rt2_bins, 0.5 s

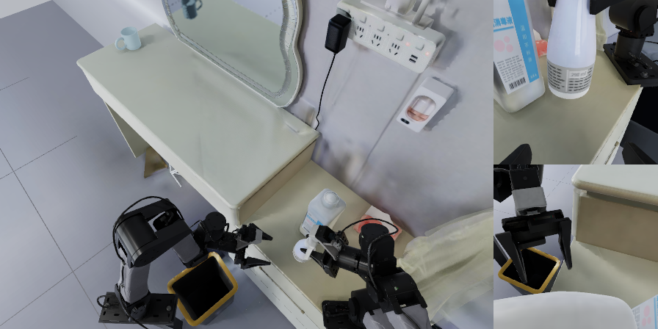R 148 -156 163, 44 78 -45, 89 -46 7, 37. L 157 -53 75, -11 -97 -20, -99 11 1, 72. Camera -117 -2 932, 56 2 -83, 3 -100 0

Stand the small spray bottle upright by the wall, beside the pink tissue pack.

0 137 73 150 123 130 30 168 128 128 128 128 128 128 57
